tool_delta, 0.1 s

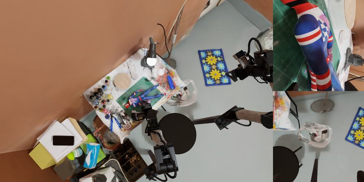R 571 870 346, -26 88 39, 85 1 53, 94. L 45 1128 185, -34 52 78, -2 -84 55, 55. Camera 1185, 0 97 24, 100 0 0

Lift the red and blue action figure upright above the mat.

R500500500 L501501503500499501499
